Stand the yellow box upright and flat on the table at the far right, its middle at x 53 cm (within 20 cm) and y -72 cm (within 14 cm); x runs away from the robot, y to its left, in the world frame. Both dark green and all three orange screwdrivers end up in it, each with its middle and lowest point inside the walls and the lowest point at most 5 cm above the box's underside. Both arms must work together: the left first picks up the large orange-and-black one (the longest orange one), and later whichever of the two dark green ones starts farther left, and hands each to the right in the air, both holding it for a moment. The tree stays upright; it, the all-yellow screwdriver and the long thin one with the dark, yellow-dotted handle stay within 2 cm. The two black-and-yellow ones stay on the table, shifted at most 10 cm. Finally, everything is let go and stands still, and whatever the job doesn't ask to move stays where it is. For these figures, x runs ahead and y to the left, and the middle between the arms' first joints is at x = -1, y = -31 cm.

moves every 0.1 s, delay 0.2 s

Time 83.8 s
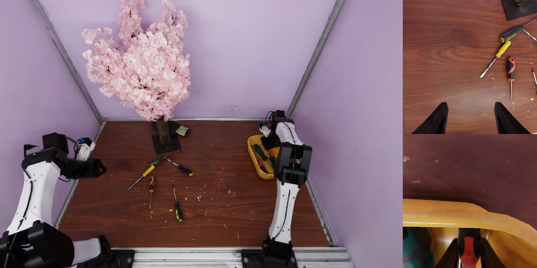C549 R593713416505597524596488527023 L399672355516590541598483499055

R502492508505501499490
R502492508505501499490
R502492508505501499490
R502492508505501499490
R502492508505501499490
R502492507504501499490
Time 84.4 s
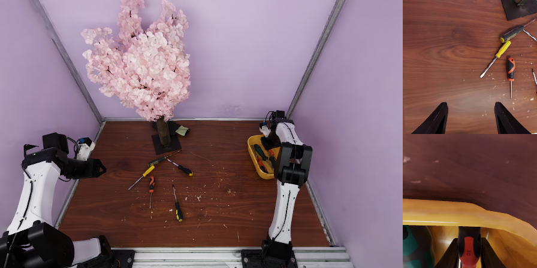C549 R593713416506597524596488527023 L399672355516590541598483499055

R502492505504501500490
R501492502
R501493500
R501493499
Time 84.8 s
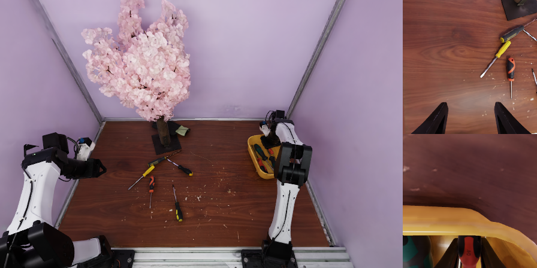C549 R593712418506596527596487526023 L399672355516590541598483499055

R501493499
R501493499
R501494499
R501496499
